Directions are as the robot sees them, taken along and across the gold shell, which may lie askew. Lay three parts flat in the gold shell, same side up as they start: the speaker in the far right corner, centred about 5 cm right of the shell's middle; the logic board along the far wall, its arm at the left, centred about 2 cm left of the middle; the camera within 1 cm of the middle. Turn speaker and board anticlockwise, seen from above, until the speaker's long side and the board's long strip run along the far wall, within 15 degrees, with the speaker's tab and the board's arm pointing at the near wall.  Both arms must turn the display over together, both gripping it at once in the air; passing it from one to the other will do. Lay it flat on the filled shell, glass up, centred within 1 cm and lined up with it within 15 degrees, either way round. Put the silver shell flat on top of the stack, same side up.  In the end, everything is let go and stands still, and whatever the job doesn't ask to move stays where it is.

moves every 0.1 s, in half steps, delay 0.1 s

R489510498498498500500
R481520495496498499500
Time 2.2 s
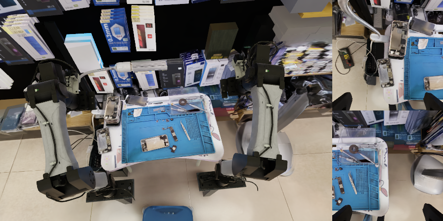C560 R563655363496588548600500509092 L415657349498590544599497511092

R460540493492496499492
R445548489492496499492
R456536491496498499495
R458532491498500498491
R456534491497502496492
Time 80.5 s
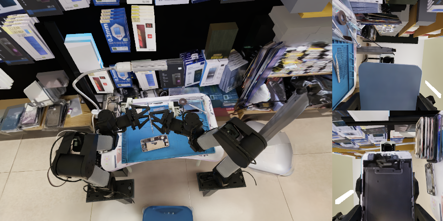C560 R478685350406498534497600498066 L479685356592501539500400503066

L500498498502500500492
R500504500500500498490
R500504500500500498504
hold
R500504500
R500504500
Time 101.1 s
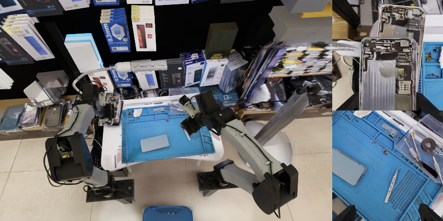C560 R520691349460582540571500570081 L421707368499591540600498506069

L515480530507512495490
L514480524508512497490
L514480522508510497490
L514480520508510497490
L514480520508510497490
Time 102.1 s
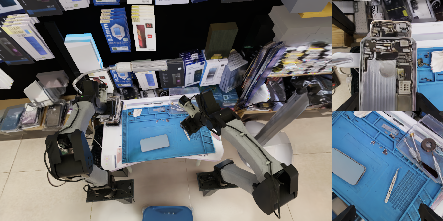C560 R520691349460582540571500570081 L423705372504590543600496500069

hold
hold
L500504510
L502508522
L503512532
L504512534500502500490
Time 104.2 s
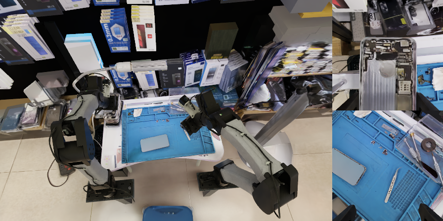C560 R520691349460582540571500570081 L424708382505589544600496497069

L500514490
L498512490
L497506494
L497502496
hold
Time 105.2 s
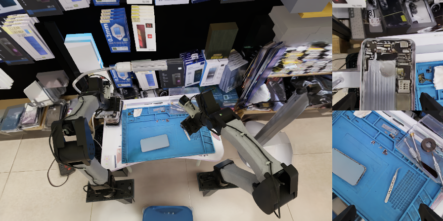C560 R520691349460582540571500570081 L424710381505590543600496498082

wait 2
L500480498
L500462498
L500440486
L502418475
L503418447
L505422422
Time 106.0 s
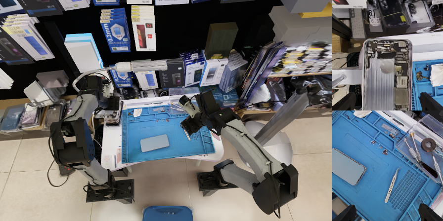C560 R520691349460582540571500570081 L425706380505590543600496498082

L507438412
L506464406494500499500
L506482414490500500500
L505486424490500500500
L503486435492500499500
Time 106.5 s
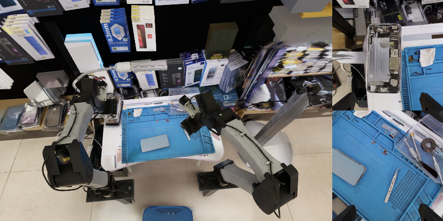C560 R520691349460582540571500570081 L426696367504589546600496498082

L502484443494500499500
L502488453494500499500
L503490459494502499500
L501492459494502499500
L501490459
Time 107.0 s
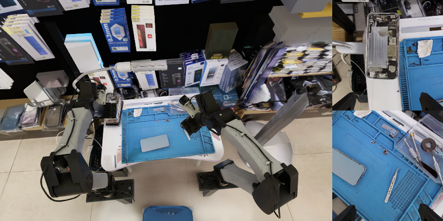C560 R520691349460582540571500570081 L427694362504589545600496498082

L501488457
L503488459
L501492461
L503494467
L502494473
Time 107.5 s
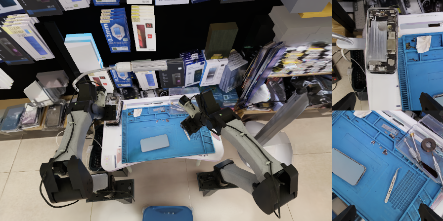C560 R520691349460582540571500570081 L427693359504589545600496498082

L500494476
L500494476
L500494478
L501494482
L500496488
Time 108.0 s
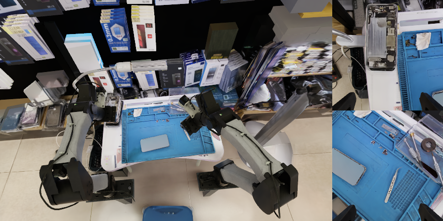C560 R520691349460582540571500570081 L427693357505590544600496497082

L499500492
hold
hold
hold
hold
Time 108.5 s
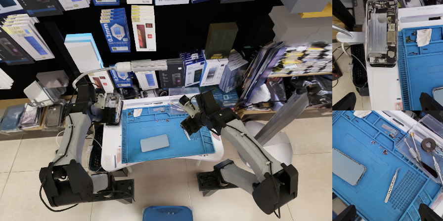C560 R520691349460582540571500570081 L427692356505590543600496497082

hold
hold
hold
hold
hold
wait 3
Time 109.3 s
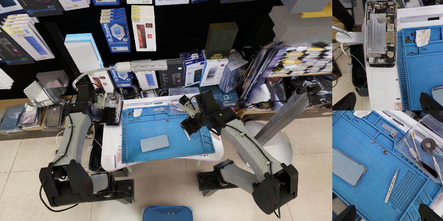C560 R520691349460582540571500570081 L427692356505590543600496497082

hold
hold
hold
hold
hold
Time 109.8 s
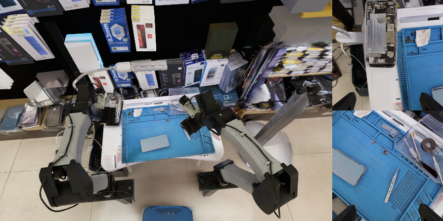C560 R520691349460582540571500570081 L427692356505590543600496497082

hold
hold
hold
hold
hold
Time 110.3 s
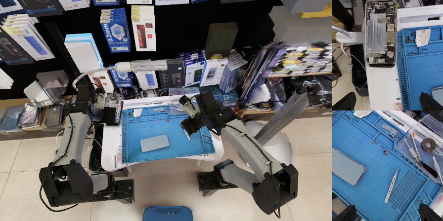C560 R520691349460582540571500570081 L427692356505590543600496497082

done
